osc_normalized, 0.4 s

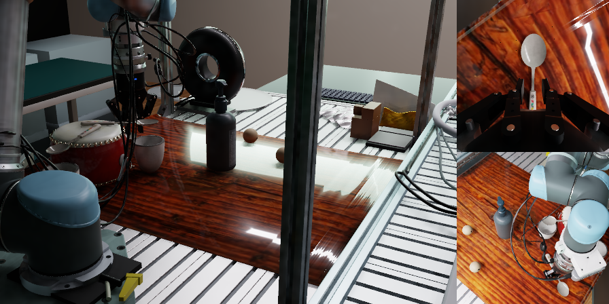R 545 297 41, 0 -1 -100, 87 -50 0, 30. Camera -516 -587 507, 81 45 -37, 49 -87 0

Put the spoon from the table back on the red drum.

[-0.004, 0.006, -0.007, 0.000, 0.000, 0.000, 0.33]
